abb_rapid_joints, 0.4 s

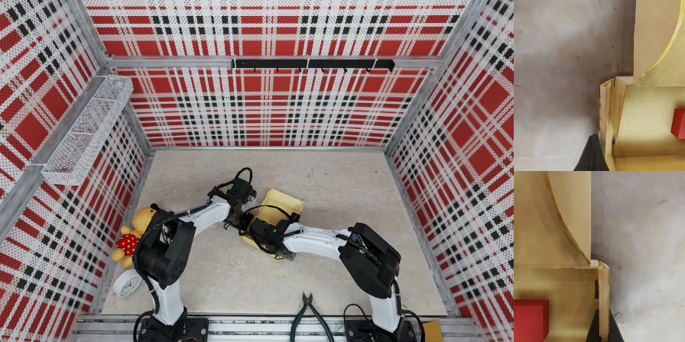R joints 56 116 76 -48 25 83, 261 -41 27, 36 -21 -91, -47 -88 2, 5. L joints -28 106 69 -37 5 0, 338 114 43, 19 -19 -96, -48 -87 8, 0. Camera -96 57 911, 62 1 -78, 1 -100 0
T_ROB_R: MoveAbsJ [55.8,116.0,75.5,-48.1,24.6,82.9], vmax, fine, tool0;
T_ROB_R: g_MoveTo 4.7;
T_ROB_L: MoveAbsJ [-27.9,106.4,68.7,-36.8,4.5,0.0], vmax, fine, tool0;
T_ROB_L: g_MoveTo 0.0;

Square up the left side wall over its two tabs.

T_ROB_R: MoveAbsJ [55.8,116.1,75.5,-48.1,24.6,82.9], vmax, fine, tool0;
T_ROB_R: g_MoveTo 0.0;
T_ROB_L: MoveAbsJ [-29.9,107.6,68.3,-36.3,4.0,-2.8], vmax, fine, tool0;
